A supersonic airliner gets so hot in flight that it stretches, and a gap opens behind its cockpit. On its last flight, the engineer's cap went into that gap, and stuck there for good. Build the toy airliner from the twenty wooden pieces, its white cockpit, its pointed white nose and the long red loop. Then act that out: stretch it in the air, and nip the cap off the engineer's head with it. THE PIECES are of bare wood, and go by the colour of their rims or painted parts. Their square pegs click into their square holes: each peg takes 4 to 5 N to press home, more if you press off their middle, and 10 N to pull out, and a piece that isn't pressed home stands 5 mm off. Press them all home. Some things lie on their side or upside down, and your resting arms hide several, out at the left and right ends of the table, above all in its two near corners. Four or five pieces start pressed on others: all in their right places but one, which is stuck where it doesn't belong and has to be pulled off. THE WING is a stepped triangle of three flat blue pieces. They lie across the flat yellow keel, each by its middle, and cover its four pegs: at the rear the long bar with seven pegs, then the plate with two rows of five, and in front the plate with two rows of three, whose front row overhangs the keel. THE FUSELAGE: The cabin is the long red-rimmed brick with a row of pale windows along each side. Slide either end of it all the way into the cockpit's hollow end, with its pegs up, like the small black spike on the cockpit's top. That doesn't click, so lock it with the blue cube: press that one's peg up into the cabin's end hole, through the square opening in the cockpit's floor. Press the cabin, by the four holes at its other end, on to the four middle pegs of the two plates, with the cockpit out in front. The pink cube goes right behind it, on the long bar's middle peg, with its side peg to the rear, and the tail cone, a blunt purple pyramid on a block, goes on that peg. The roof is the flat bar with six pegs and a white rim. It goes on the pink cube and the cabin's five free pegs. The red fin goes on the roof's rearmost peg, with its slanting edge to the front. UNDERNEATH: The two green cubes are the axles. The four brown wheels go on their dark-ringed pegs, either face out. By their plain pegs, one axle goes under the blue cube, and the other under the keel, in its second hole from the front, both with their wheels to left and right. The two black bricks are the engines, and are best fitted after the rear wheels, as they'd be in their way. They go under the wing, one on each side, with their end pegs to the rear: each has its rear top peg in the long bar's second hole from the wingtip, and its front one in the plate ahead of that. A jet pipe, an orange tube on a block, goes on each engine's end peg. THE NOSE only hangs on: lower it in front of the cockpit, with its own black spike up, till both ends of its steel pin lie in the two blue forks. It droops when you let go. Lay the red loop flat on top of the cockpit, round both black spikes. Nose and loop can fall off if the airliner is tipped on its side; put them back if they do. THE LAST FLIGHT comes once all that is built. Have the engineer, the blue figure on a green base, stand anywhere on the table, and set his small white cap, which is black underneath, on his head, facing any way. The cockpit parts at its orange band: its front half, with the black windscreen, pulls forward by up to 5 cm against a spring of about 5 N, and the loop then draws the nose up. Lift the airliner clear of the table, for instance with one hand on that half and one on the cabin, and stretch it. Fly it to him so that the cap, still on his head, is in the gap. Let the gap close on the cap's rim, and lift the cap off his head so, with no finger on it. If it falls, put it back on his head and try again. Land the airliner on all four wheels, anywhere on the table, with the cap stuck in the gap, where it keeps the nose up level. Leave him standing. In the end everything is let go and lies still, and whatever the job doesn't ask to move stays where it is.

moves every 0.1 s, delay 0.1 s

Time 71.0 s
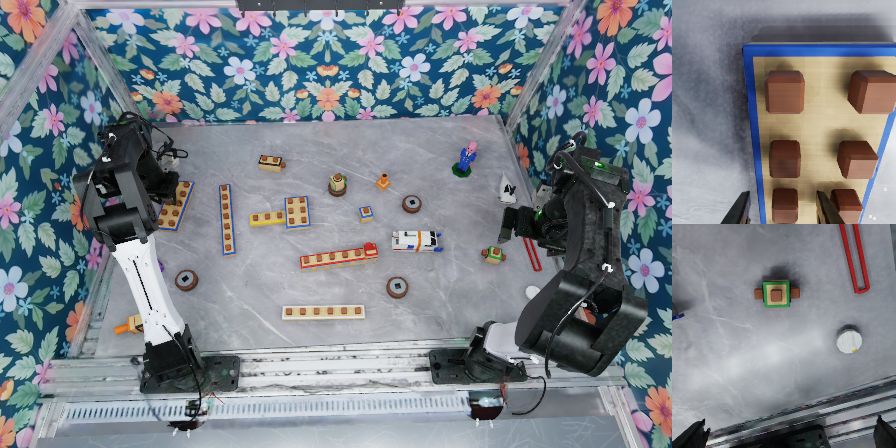C559 R601679345503600506595499468096 L387717398500600499599500488036

L501499501500500500465
L501499500500500500486
L500499501501500500487
L501499501500500500487
L501499501500500500487
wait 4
L500486503503500501490
L499474505505500501490
L499465505505500501490
L500457504504500501490
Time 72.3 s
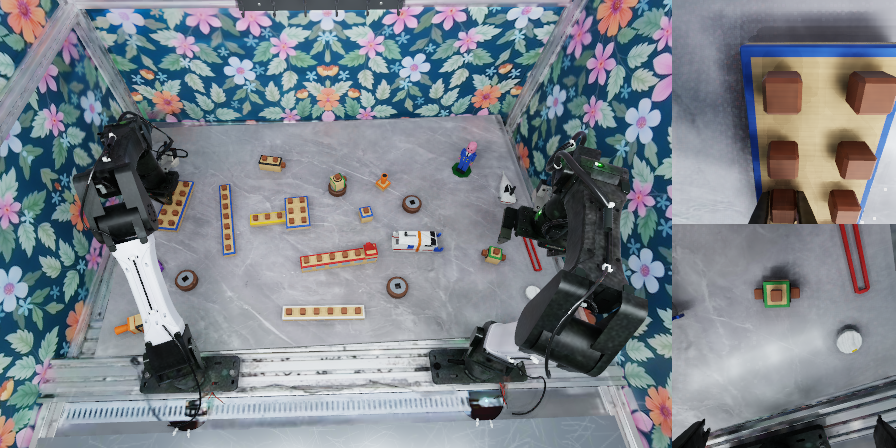C559 R601679345503600506595499468096 L387716398500600499599500489014

L510451502504499501490
L521450498502498500490
L534458491500497499490
L544461489500497499490
L542466489
